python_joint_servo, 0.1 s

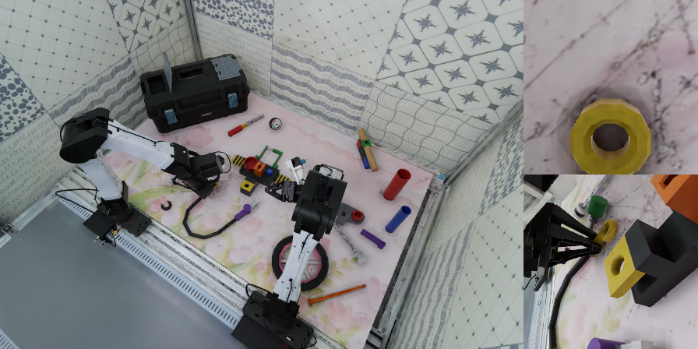R joints 9 130 84 -68 -72 -54, 321 -89 73, -29 92 -28, 52 -9 -85, 57. L joints -45 92 45 -31 -12 -37, 227 125 14, 27 -1 -96, -11 -99 -2, 14. Camera -131 -339 964, 46 30 -84, 54 -84 0
right.servo_j([0.163, 2.269, 1.473, -1.195, -1.255, -0.951])
right.gripper.move(0.057)
left.servo_j([-0.786, 1.601, 0.777, -0.539, -0.209, -0.650])
left.gripper.move(0.014)

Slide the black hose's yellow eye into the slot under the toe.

right.gripper.move(0.058)
left.servo_j([-0.797, 1.537, 0.852, -0.690, -0.204, -0.661])
left.gripper.move(0.000)
